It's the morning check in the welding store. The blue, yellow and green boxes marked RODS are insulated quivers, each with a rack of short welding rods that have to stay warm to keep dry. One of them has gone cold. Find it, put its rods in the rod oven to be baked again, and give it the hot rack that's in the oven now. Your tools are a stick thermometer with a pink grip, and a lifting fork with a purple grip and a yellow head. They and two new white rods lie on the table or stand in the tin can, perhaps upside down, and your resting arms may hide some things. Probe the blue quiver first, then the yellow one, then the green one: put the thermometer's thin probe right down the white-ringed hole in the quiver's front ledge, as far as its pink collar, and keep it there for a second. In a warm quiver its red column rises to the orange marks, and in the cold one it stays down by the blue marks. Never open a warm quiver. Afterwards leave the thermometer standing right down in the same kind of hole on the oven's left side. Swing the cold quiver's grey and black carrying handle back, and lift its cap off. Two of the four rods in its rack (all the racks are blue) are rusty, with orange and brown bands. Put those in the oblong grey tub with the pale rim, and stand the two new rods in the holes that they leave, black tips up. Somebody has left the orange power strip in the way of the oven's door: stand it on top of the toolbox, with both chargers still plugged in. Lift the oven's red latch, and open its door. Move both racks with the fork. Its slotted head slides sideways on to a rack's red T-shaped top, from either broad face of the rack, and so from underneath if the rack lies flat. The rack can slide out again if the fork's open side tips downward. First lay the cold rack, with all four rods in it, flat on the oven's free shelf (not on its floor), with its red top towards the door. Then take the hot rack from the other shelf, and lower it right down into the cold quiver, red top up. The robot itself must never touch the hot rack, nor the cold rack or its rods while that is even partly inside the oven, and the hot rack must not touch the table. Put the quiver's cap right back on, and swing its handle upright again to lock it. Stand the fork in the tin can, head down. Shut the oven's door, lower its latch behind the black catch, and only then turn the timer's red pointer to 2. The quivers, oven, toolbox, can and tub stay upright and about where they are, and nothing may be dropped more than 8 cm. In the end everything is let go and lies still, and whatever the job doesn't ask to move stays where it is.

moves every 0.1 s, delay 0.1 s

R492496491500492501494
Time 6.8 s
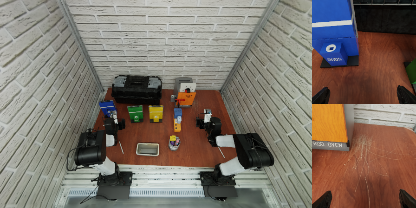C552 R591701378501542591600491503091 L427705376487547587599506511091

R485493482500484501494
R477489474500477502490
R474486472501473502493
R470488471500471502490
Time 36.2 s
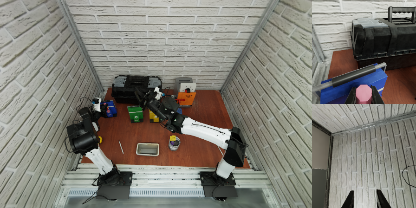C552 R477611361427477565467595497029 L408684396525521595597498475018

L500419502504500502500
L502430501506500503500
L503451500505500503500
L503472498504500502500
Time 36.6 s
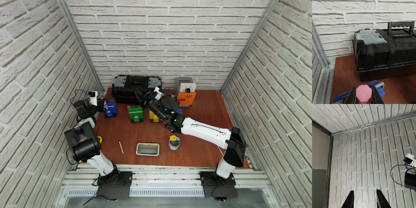C552 R477611361427477565467595497029 L407669397525521595597498475018

L501478499504500501500
L501473500506500503500
L502472500507501503500
L501472500507501503500
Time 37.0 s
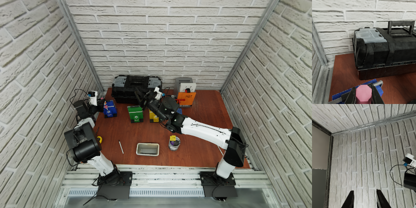C552 R477611361427477565467595497029 L407670397524523594597496476018

L501474500506500503500
L501479501505501503500
L501489501503501502500
L500498501
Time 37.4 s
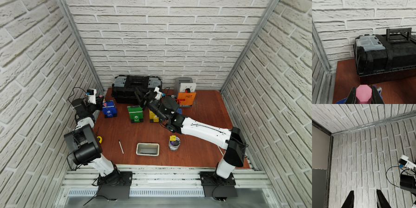C552 R477611361427477565467595497029 L407663397524519595597500476018

L501503500
L501503500
L501503500
L501503500
L500503500
L500503500
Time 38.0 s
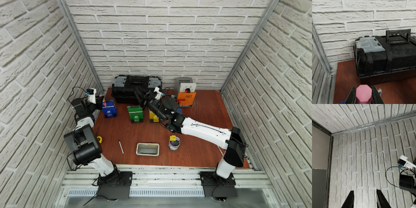C552 R477611361427477565467595497029 L408662397524518595597500475018

L500503500
L500503500
L500503500
L500504500
L500504500
R511507495 L512504491499499499490
R522514491 L524504482499498499490
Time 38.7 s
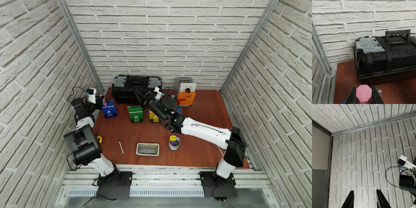C552 R477613361427478565468595497029 L408663397524518595597500475018

R532516486 L534502474499497499490
R529494486503500504500 L525492481501496500490
R533480486505500508500 L522486483503495501490
R536480486506500509500 L523490482502493500490
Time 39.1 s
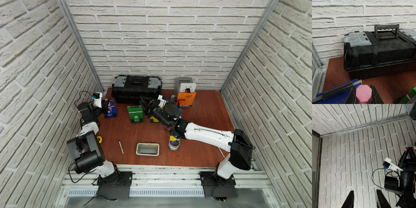C552 R482625358425486565475596492029 L418665390526520594596499474018

R541493484504500507500 L530497477500493499490
R531491488504500507500 L523496483501494499490
R530490488504500507500 L521495485501493499490
R532491487504500507500 L523498485500492498490
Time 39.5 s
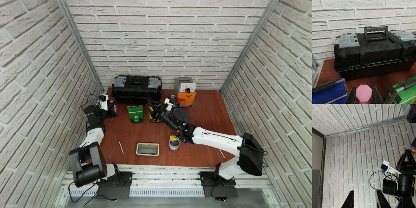C552 R491628354426484565474596493029 L429663384525519595597501475018

R538498485504500506500 L530500482499491498490
R531491488504500507500 L522497486500493498490
R530490488504500507500 L519499488499491498490
R531493487504500507500 L520504489497490498490
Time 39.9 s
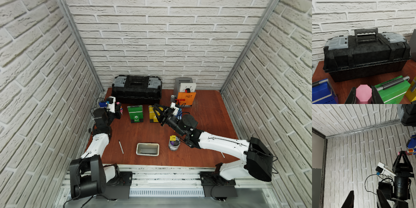C552 R499633351426484565473596494029 L441661380524516596597502476018

R537500485503500506500 L530507487496490498490
R529494488503500506500 L521505489497491498490
R528493488504499507500 L516505492497489498490
R529495487504499506500 L517507494497488498490
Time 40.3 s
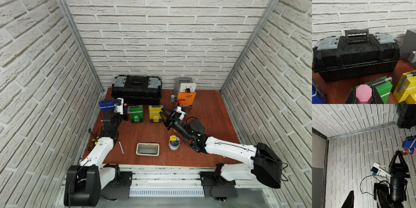C552 R508637348426483565473596494029 L453661377522516596597502477018

R536503485503500505500 L527507493497489498490
R528497487503500506500 L518506494497490498490
R527496487504499506500 L514505498497488498490
R528499487504499506500 L516505501497487498490
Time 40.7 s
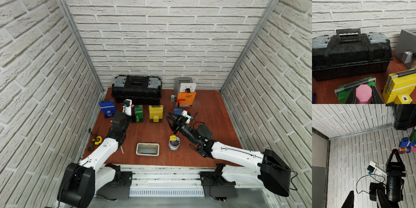C552 R517642344426483565472596494029 L464662375520517596598501479018

R534505485503499505500 L528504503498488498490
R526498488503499505500 L520497504500490498490
R525497487504499505500 L516489508502488498490
R527501487504499504500 L518485511503488497490
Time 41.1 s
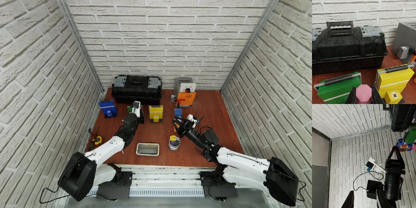C552 R526647341427482565471596494029 L476667374517523596598502482018

R533509485503499504500 L529486512503489497490
R525502488503499504500 L522488509503491496490
R512495491503498504500 L519489511503490496490
R502491494502498503500 L519489513503489496490
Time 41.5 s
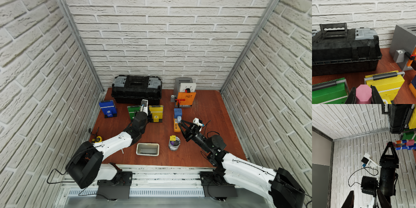C552 R534651338427480566470595496029 L486666376514522596599502485018

R501493496502498503500 L524488516503490497490
R502493497502499503500 L523490512503492497490
R502492497502499503500 L515494510503492497490
R503493498 L509497509502492497490
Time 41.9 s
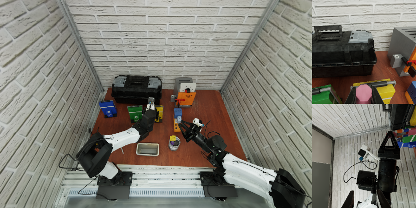C552 R534651337426479564469595495029 L496665380510521597599502490018

R503494499 L508499508502493497490
R502495500 L506498507502494497490
R501498500 L505497506502494497490
L504496505502494497490
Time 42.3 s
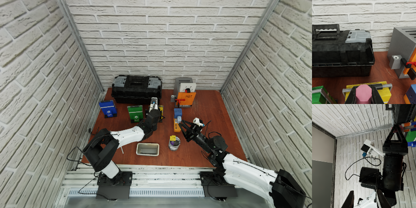C552 R535649337427477564467594497029 L499667382507521597600502492018

L505496505502495497490
L505497505502495497490
L504497505502495498490
L502496504502496498490
